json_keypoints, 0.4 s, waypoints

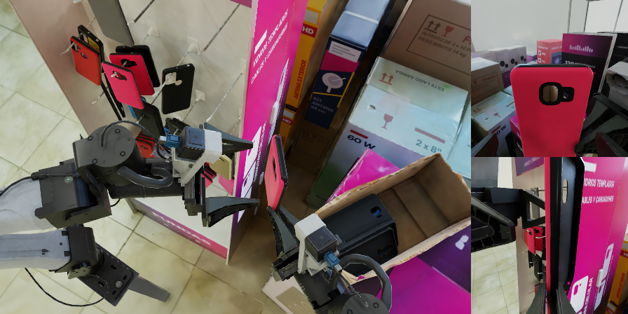R 233 2 288, 46 89 8, 89 -46 -1, 11. L 243 60 342, 59 -81 -4, -81 -59 1, 88. Camera 65 -33 809, 37 24 -90, 54 -84 0
{"right": {"points": [178.8, -104.2, 278.3, 219.8, 9.2, 288.1, 247.0, -4.8, 287.9]}, "left": {"points": [172.3, 157.2, 346.4, 199.3, 28.5, 342.5, 286.6, 92.3, 341.3]}}

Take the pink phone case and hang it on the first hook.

{"right": {"points": [178.4, -104.6, 278.8, 221.5, 7.7, 288.6, 244.6, -4.1, 288.4]}, "left": {"points": [187.4, 122.9, 334.3, 216.9, -5.4, 333.6, 302.9, 59.8, 333.2]}}
